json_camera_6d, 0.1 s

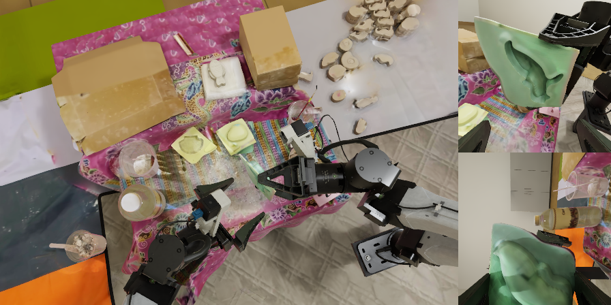R 62 54 628, -100 5 2, 3 21 98, 82. L 29 92 654, 78 -58 25, 62 67 -40, 91. Camera 843, 0 -25 -97
{"right": {"position": [0.062, 0.054, 0.628], "rotation": [-0.042, -0.976, 0.212, 0.029, 0.211, 0.977], "gripper": 0.082}, "left": {"position": [0.029, 0.092, 0.654], "rotation": [-0.064, -0.462, -0.884, 0.624, 0.673, -0.397], "gripper": 0.091}}

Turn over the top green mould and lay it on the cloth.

{"right": {"position": [0.062, 0.054, 0.628], "rotation": [-0.042, -0.977, 0.211, 0.027, 0.210, 0.977], "gripper": 0.076}, "left": {"position": [0.048, 0.064, 0.638], "rotation": [-0.078, -0.405, -0.911, 0.650, 0.672, -0.355], "gripper": 0.092}}
